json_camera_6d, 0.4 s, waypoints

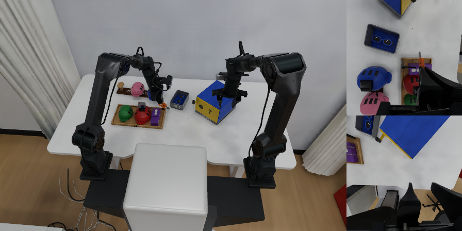R 235 -48 1066, -1 64 77, 100 4 -2, 50. L -65 -73 1228, 27 73 63, -11 67 -73, 5. Camera 983, 0 -67 -74
{"right": {"position": [0.235, -0.048, 1.066], "rotation": [0.042, -0.770, 0.637, 0.999, 0.036, -0.022], "gripper": 0.050}, "left": {"position": [-0.065, -0.073, 1.228], "rotation": [0.957, -0.130, -0.260, -0.109, 0.670, -0.734], "gripper": 0.005}}

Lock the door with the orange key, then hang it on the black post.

{"right": {"position": [0.235, -0.048, 1.066], "rotation": [0.043, -0.767, 0.640, 0.999, 0.037, -0.023], "gripper": 0.050}, "left": {"position": [-0.063, -0.081, 1.243], "rotation": [0.957, -0.128, -0.260, -0.109, 0.670, -0.734], "gripper": 0.000}}
